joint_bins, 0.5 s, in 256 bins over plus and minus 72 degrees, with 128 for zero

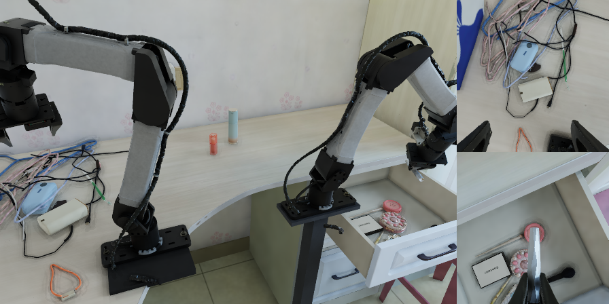R joints -97 107 64 -39 -28 -70, 37 -586 32, 45 -18 -87, -41 -91 -3, 13. L joints 69 72 83 -84 24 52, 147 426 263, 47 11 -87, 24 -97 1, 81. Camera -614 244 605, 82 -29 -50, -33 -94 0

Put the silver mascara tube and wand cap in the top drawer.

126 166 125 167 128 131 0 128 128 128 128 128 128 225
